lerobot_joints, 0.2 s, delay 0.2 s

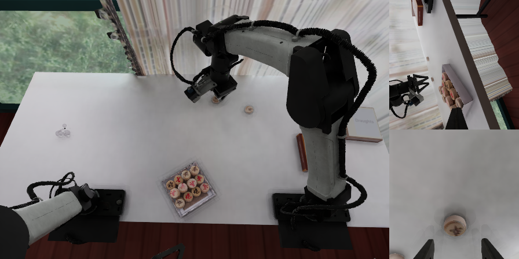R joints 36 129 105 -66 0 -87, 353 -57 38, 0 0 -100, 84 54 0, 48. L joints -142 108 56 -57 -61 -21, -105 42 65, 67 -59 -46, -34 31 -89, 0. Camera -38 2 614, 41 2 -91, 2 -100 -1
{"right_j1.pos": 35.7, "right_j2.pos": 129.0, "right_j3.pos": 105.2, "right_j4.pos": -66.1, "right_j5.pos": 0.1, "right_j6.pos": -86.9, "right_grip.pos": 52, "left_j1.pos": -141.9, "left_j2.pos": 108.2, "left_j3.pos": 55.7, "left_j4.pos": -56.7, "left_j5.pos": -60.7, "left_j6.pos": -21.2, "left_grip.pos": 0}

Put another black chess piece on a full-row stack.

{"right_j1.pos": 35.9, "right_j2.pos": 130.2, "right_j3.pos": 102.9, "right_j4.pos": -63.6, "right_j5.pos": 0.3, "right_j6.pos": -86.6, "right_grip.pos": 52, "left_j1.pos": -141.9, "left_j2.pos": 108.2, "left_j3.pos": 55.7, "left_j4.pos": -56.7, "left_j5.pos": -60.7, "left_j6.pos": -21.2, "left_grip.pos": 0}
